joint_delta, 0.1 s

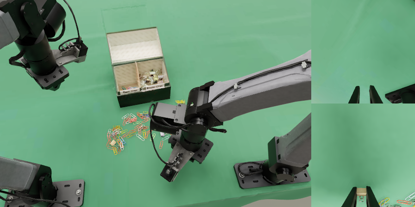R joints 71 90 48 -48 1 -67, 75 -82 14, 0 -1 -100, 67 74 0, 16. L joints -18 79 73 -77 -11 32, 247 270 170, 17 16 -97, -73 -64 -24, 17. Camera -151 33 622, 56 -6 -82, -10 -99 0

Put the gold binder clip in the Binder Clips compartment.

R500493508485500500495 L499489498492493493499
